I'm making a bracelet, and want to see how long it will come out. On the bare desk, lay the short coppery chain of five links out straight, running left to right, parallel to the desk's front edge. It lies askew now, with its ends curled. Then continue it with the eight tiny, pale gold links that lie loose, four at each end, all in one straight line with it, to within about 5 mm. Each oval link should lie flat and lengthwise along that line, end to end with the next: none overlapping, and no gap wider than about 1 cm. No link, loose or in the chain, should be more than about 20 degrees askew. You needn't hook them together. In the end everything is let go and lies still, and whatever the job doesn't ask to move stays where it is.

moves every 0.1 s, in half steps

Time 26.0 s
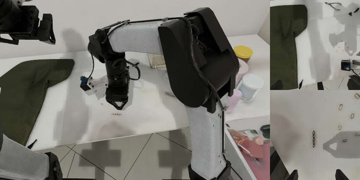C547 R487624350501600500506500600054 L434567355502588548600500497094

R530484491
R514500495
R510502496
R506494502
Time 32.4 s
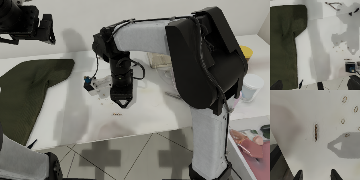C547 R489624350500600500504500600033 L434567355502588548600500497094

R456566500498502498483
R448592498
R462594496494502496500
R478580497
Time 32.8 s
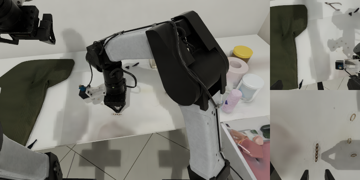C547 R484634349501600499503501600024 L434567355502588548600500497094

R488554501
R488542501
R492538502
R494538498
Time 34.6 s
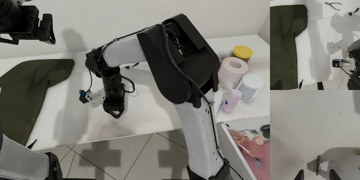C547 R483636349502600498505502600046 L434567355502588548600500497094

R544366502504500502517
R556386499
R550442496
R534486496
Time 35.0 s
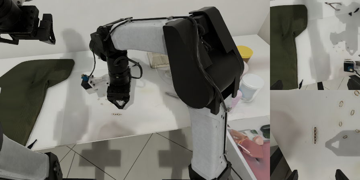C547 R488623349500600500506500600054 L434567355502588548600500497094

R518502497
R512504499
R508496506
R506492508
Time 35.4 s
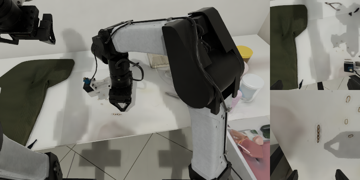C547 R489625348502600498506502600054 L434567355502588548600500497094

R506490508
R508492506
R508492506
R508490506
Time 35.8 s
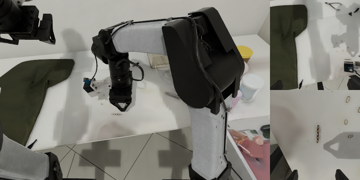C547 R489625349501600498505502600054 L434567355502588548600500497094

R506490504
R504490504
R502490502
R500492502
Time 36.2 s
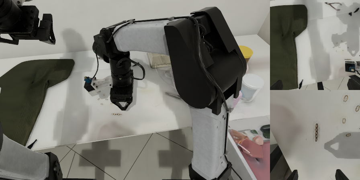C547 R489624349501600499504501600054 L434567355502588548600500497094

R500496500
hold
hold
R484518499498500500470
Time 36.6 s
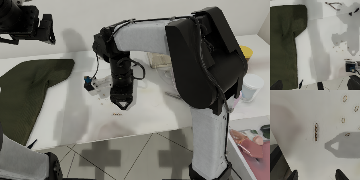C547 R489624349501600499504501600048 L434567355502588548600500497094

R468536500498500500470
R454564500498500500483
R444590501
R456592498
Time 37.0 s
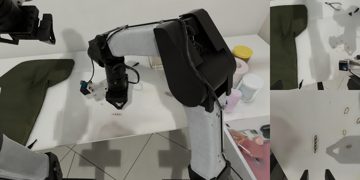C547 R485630350501600500503500600025 L434567355502588548600500497094

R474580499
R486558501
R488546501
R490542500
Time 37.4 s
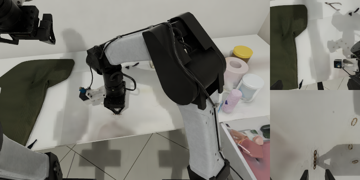C547 R483636350500600501504499600025 L434567355502588548600500497094

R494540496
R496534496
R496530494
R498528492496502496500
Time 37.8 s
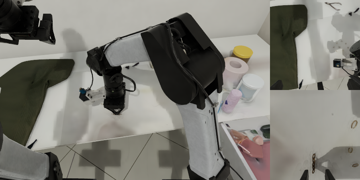C547 R482637350499600501504499600025 L434567355502588548600500497094

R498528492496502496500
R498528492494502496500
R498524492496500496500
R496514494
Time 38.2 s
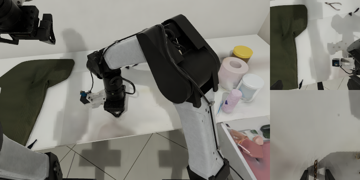C547 R483640350501600499504501600025 L434567355502588548600500497094

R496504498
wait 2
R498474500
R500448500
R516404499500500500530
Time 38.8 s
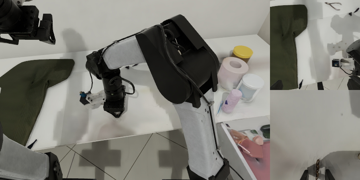C547 R483639349502600498504501600031 L434567355502588548600500497094

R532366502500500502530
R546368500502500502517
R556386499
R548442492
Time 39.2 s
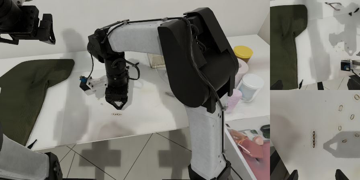C547 R487624350501600500506500600054 L434567355502588548600500497094

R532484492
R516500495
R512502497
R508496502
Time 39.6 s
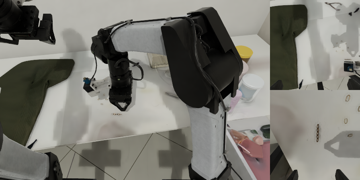C547 R489625349503600498505502600054 L434567355502588548600500497094

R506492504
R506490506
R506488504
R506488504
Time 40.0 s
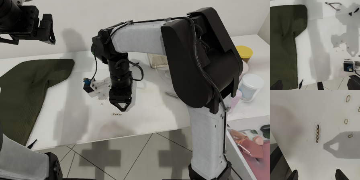C547 R489625349502600498505502600054 L434567355502588548600500497094

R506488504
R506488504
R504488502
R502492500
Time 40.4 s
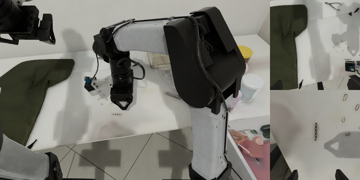C547 R490624349502600499504501600054 L434567355502588548600500497094

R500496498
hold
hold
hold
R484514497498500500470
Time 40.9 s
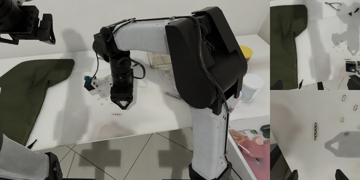C547 R490623350501600500504500600048 L434567355502588548600500497094

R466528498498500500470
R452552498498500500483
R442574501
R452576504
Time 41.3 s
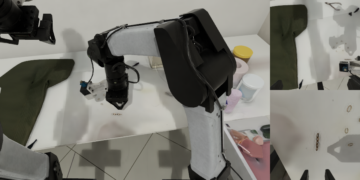C547 R485629349502600499502501600025 L434567355502588548600500497094

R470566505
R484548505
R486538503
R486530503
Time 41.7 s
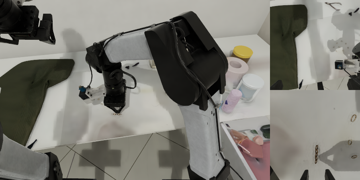C547 R483634349501600500503500600025 L434567355502588548600500497094

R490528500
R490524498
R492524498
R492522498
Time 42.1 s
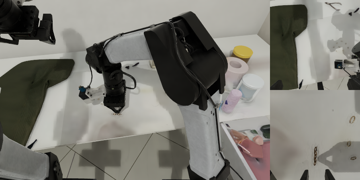C547 R483634350501600500503500600025 L434567355502588548600500497094

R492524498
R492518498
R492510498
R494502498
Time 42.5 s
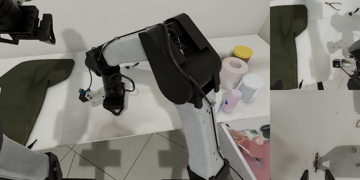C547 R483637349502600499504501600025 L434567355502588548600500497094

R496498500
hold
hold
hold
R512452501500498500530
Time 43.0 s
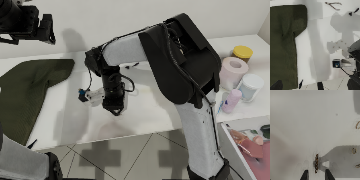C547 R482637349502600499504501600031 L434567355502588548600500497094

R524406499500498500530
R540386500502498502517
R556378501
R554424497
